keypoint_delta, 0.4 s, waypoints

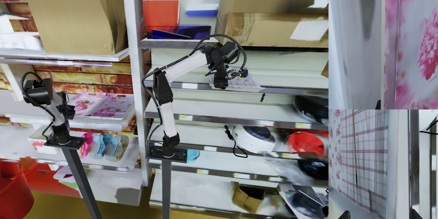R 312 298 794, 46 68 56, -13 68 -72, 58. L -670 629 991, -13 73 67, 11 -66 74, 3. Camera 855, 0 50 86, 100 0 0

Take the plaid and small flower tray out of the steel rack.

R511526505516519477499512463 L500501501499507491500500497
